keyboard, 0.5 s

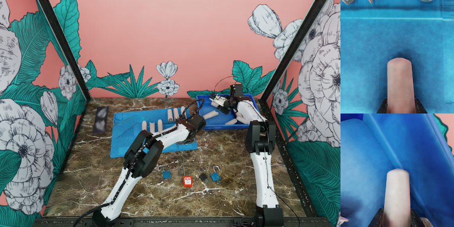R 315 868 778, -26 77 58, 51 -40 76, 29. L 77 871 540, -6 90 44, 99 1 12, 28. Camera 891, 1 77 64, 100 -1 0

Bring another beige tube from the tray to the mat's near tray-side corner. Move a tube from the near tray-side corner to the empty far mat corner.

R> a7 r76 s16 i3 e3 j2 x20 L> a15 r71 w14 i4 l3 x21
